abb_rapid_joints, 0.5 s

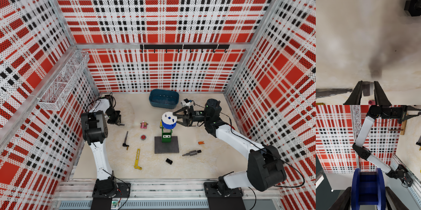R joints 19 81 52 27 -72 87, 279 -38 313, -2 100 1, 0 1 -100, 47. L joints 9 128 101 -65 11 -72, 417 335 35, -3 -18 -98, 99 -16 0, 17. Camera -125 52 895, 64 0 -77, -1 -100 0
T_ROB_R: MoveAbsJ [19.0,81.2,51.9,27.5,-72.5,87.4], vmax, fine, tool0;
T_ROB_R: g_MoveTo 46.7;
T_ROB_L: MoveAbsJ [9.3,127.9,100.7,-65.1,10.6,-71.9], vmax, fine, tool0;
T_ROB_L: g_MoveTo 17.5;

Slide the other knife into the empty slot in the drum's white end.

T_ROB_R: g_MoveTo 33.9;
T_ROB_L: MoveAbsJ [3.6,103.6,94.6,-68.5,18.0,-51.5], vmax, fine, tool0;
T_ROB_L: g_MoveTo 3.6;
